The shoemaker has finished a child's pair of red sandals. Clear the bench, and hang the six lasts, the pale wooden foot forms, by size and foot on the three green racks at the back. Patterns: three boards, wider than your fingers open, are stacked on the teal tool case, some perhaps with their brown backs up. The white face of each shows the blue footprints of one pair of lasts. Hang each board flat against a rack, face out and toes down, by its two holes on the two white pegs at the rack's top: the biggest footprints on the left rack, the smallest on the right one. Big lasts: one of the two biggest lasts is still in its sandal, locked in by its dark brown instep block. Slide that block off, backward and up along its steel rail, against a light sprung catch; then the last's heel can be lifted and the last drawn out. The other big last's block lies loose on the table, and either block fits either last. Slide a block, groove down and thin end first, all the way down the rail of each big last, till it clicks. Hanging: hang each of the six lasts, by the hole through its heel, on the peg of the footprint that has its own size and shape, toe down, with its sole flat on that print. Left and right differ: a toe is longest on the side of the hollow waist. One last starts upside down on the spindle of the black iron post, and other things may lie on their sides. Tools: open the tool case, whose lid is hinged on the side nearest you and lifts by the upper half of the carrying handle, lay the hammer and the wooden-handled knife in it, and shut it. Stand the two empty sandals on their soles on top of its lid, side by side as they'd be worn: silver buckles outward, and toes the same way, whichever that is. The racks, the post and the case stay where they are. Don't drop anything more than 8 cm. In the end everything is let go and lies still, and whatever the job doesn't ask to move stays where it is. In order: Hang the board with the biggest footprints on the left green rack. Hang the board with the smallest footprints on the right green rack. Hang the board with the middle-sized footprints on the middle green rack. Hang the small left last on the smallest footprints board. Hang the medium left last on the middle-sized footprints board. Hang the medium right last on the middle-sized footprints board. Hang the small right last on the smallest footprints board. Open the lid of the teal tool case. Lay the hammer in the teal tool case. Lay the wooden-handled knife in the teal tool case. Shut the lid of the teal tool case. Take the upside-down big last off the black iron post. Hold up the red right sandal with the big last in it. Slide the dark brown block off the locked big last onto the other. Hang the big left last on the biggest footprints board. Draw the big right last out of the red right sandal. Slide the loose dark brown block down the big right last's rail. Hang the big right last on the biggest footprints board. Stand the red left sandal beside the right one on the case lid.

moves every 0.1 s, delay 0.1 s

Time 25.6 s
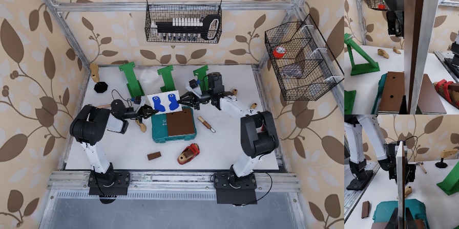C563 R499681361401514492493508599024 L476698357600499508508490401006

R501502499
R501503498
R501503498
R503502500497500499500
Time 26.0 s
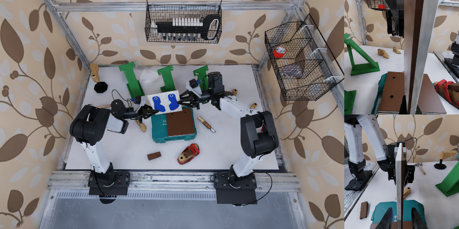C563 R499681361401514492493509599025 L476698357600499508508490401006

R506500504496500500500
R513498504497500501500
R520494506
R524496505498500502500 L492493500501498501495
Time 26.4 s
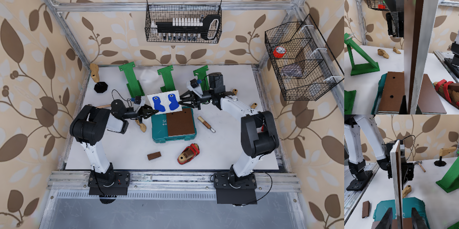C563 R502682362401515494496512599025 L476698357600499508508490401006

R523498503498498502500 L485486500501496502495
R514502500498501500500 L473483505502492504495
R505503500499504498500 L463485511502489505495
R499501498499505498500 L468496511500491505495
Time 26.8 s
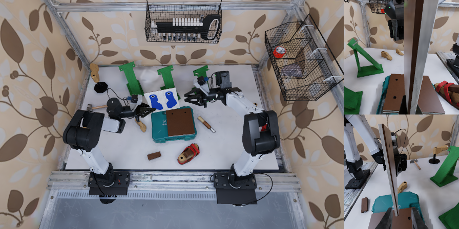C563 R508683365401516497499514599025 L470690359599500515515496401006

R497500503500508497500 L469509515496492505495
R495497508501510496500 L469516519494493505495
R494499510501512496500 L465514524494492505495
R495498509500510496500 L472507520497494504495
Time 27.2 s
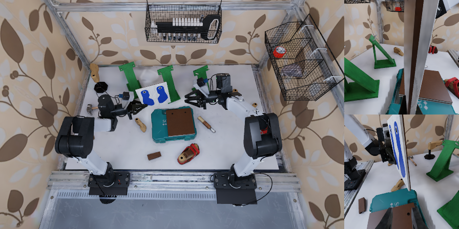C563 R508685366402520506509516598025 L460692365596506527527494404006

R497499512500511496500 L475509520496496503495
R498500515500513496500 L475512521495497502495
R498503515500515496500 L469514527494497501495
R498501511501512497500 L475515522494498500495
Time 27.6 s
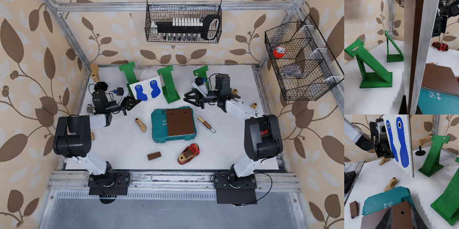C563 R508687369405525517521518596025 L451693373594509534535493406006

R498501513501513497500 L477518520492500499495
R498500516502514497500 L478518520491501499495
R498502517502516496500 L473518527491501498495
R498500513502512497500 L477515520492500498495
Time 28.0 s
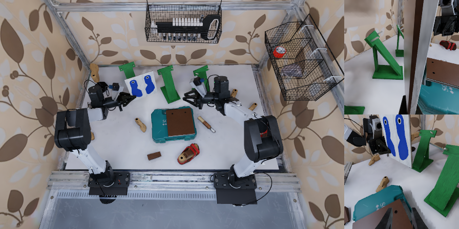C563 R507691373409529528534519592025 L443697382592512537538488408006

R499500514502513498500 L479518518491502497495
R499501516502515498500 L480519519490503495495
R498504517502517498500 L476520526489503495495
R498501514502513499500 L480518518490502495495
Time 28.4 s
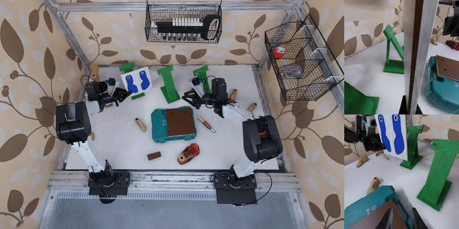C563 R507694376414533539547520586025 L436702391591514538540482410006

R499502516503514499500 L482517516489503494495
R500504518503516499500 L482518518489504492495
R499509518502518499500 L479519525488504491495
R499507515501514500500 L483516515490504491495
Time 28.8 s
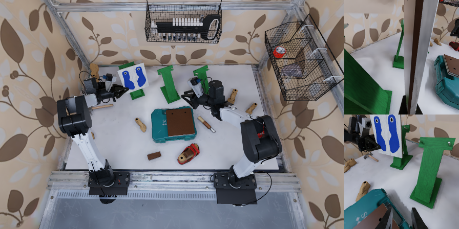C563 R506696379421535550558518579025 L430707401591515538540474412006

R499511519501517500500 L487515510490504491495
R500514522501520500500 L491512508491505491495
R499514519501518499500 L492509509493505491495
R500514518501518500500 L493510505494504492495
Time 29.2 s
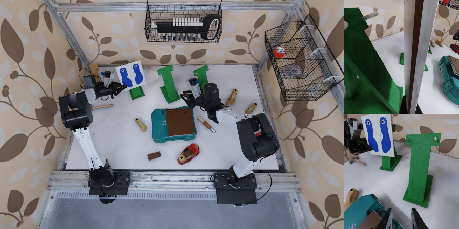C563 R505701383430537561570519569025 L427711407592515536539468414006

R502509519503517500500 L494509499495503492495
R501508517503516500500 L495507499496503493495
R501508515503514500500 L495505500497503494495
R501505512503511500500 L496503500498503494495
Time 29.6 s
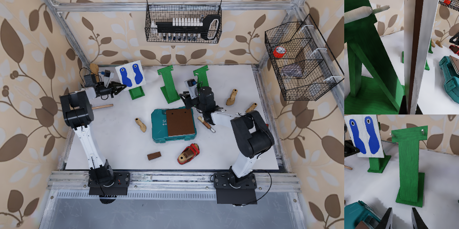C563 R505704386439537570579519559025 L426713409592515535538465415006

R501504511502510501500 L495505500498503494495
R501504510502509500500 L495507500498503494495
R499504510502509500500 L494508501498503494495
R499504510502509500500 L494508501498503494495
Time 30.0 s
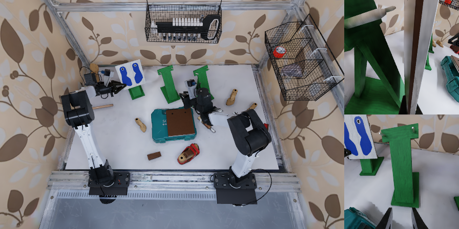C563 R506707388445538575584518552025 L425714411593515535538465414006

R498501509503507500500 L495506498498502494495
R499497508503505501500 L496504497498502493495
R498494507504503501500 L497503495498502493495
R498493506504502501500 L498504494497503493495
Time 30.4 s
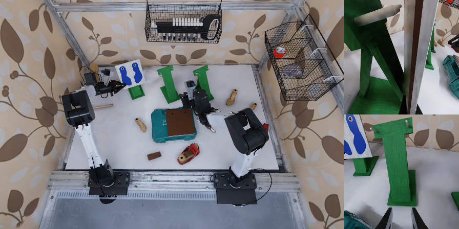C563 R506709389449539577586518547025 L424714412592515535538466414006

R497494505504501501500 L498504493497503494495
R497494505503501501500 L498504493497503494495
R497495504 L498503495498502495495
R497496503 L498500497499501496495
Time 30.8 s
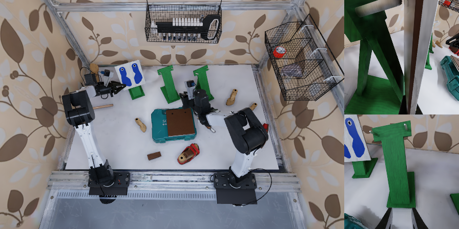C563 R506708390450538578587518547025 L424716410593513533536462415006

R498495503 L500498499
R498496502 L501498499
R500497502
hold
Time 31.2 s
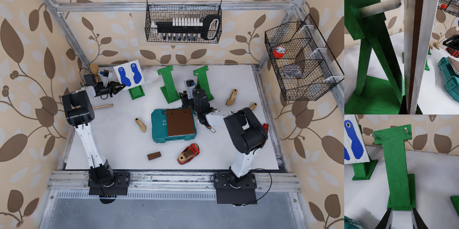C563 R505707391450536579587517547025 L424715410594510533534462414006

L501502499
hold
hold
hold
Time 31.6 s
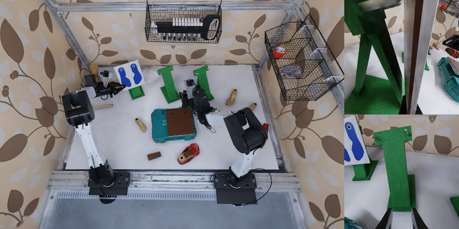C563 R505707391450536579587517547025 L424716410594510533534461415006

hold
L502500500
L503500500
L503500500
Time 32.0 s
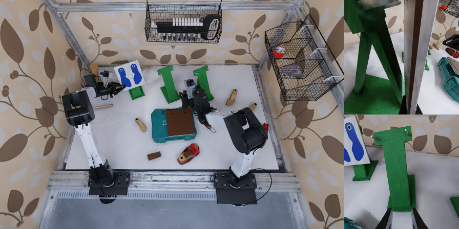C563 R505707391450536579587517547025 L424716410594510533534460415006

L502497501
L501496502
L500496502
L500496502
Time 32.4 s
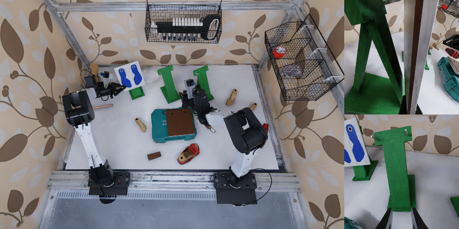C563 R505707391450536579587517547025 L424717410594510533534460415006

L500496502
L501496502
L500496502
L500496502
L500496501
L500496501
L500496501
L501496501
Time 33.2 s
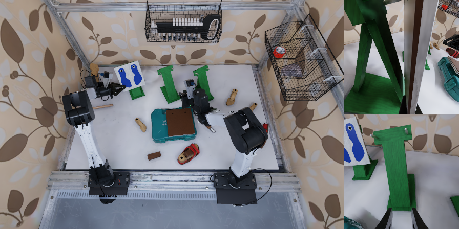C563 R505707391450536579587517547025 L424717410594510533535460415006

L501496501
L501496501
L500497500
L500498500
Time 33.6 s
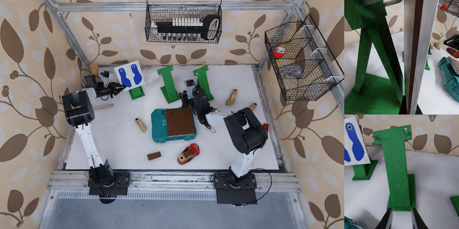C563 R505707391450536579587517547025 L424716410594511534535461415006

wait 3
L500500500499500499495
L500500500498500499495
L500500500496500498495
L500500500495500498495
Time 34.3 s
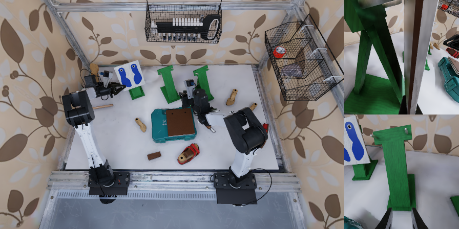C563 R505707391450536579587517547025 L424716410594511534535460415006

L500500500493500497495
L500500500492500496495
L500500500490499496495
L500501500488499495495
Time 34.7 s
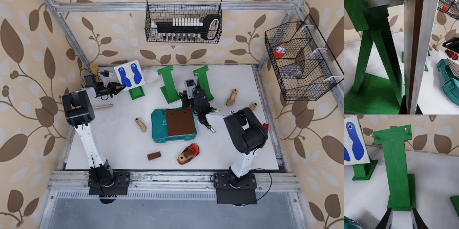C563 R505707391450536579587517547025 L424716410594511533534455418006

L500501500488499495495
L499501500488499495495
L499501500488499495495
L499501500489499495495
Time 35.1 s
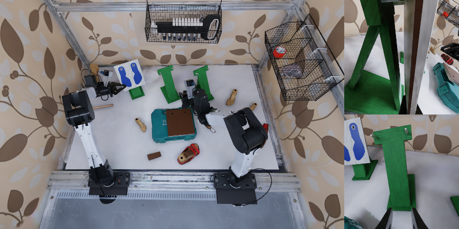C563 R505707391450536579587517547025 L424716410594511533533445424006

L499501500492499496495
L499501500495500498495
L499501499497500498495
hold
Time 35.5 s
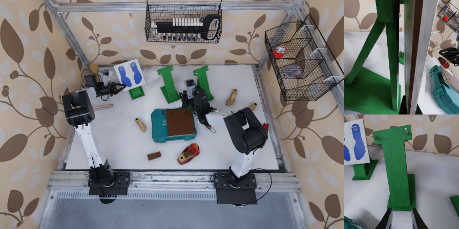C563 R505707391450536579587517547025 L424716410594511533533439428006

hold
hold
hold
L500500500
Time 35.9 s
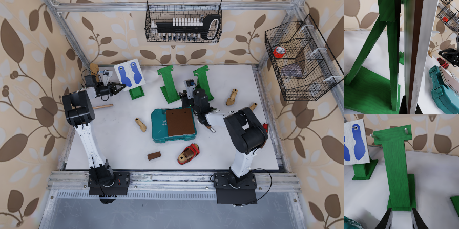C563 R505707391450536579587517547025 L424716410594511533532438428006

hold
hold
hold
hold
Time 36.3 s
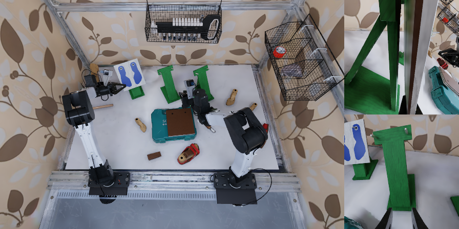C563 R505707391450536579587517547025 L424715410594511533532438429006

R505493497503497498500 L497503501500500500532
R511487494506494496500 L495505501500499500532
R517475489510490494500 L485507498499499500523
R522464485513487493500 L476510494497498500500
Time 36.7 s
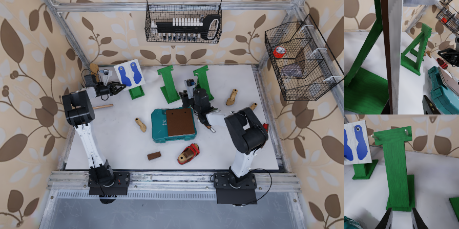C563 R508705391449535579586514549025 L424714410594510533532439427037

R517466483512487493500 L473512492496498500500
R514468480514485492500 L476522486492498500500
R514473477515483490500 L484531480487499501500
R509486479510486491500 L494531481486500501500
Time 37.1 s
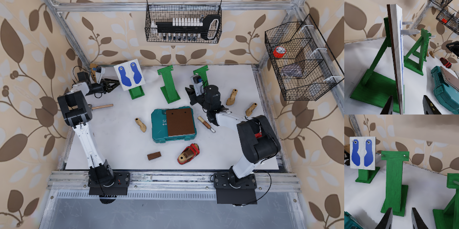C563 R515692388443525578581501559025 L415711411593510536535444424037

R510483480513486490500 L510517476485499505500
R509482479515484490500 L523505473484498509500
R510483477516484489500 L529496468483495514469
R512483478517485489500 L529481475487493518469
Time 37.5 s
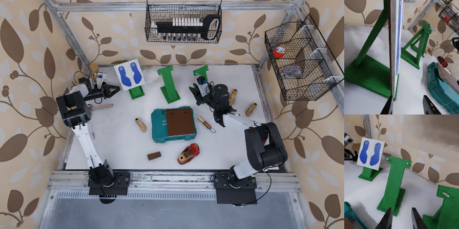C563 R520684385437519575574485566025 L419713402592518534537435433021

R506488479514486490500 L521484483490493517485
R503493479514486490500 L518495483487491517500
R503496479514487490500 L518506480484489516500
R504498480513488490500 L518513476482489515500
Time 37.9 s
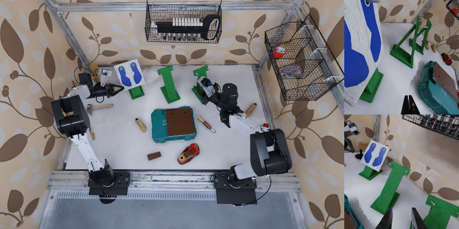C563 R523679382431515571565469570025 L428704395587532537549439438002

R504496481515488490500 L521508475483489516500
R504494481516488490500 L520505476484489517500
R503496481515489491500 L517508476484489516500
R502498480516489491500 L518510474483488517500
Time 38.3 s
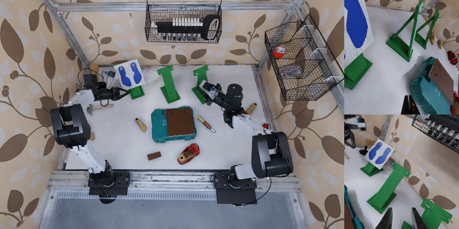C563 R525678379426512567555454570025 L437700386580547538560440447002

R502500479517488490500 L518514471481487518500
R502501480515489491500 L516517471481488517500
R502502480516489490500 L516517469481488518500
R501504479517489490500 L515520468480486519500
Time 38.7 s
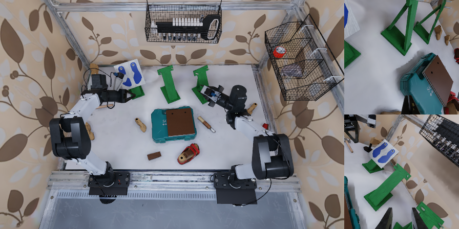C563 R526677376422510562545440566025 L447697379571560538570444456002

R501505479516490491500 L512522468480487518500
R501509479516490490500 L512522467481486519500
R501510478517489490500 L511523466481485520500
R500509479516490491500 L507524468482486519500
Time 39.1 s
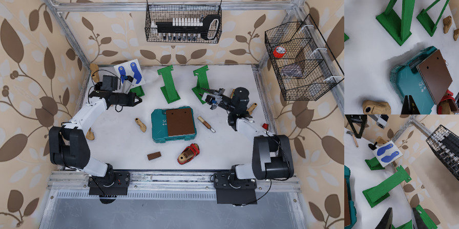C563 R527679372418509557534427560025 L456698370560572534580449467002

R500513478516490490500 L509525466482486520500
R499517477517489490500 L507526466481485521500
R500517478515490491500 L504524470483486521500
R499522477515490491500 L506520470485486521500
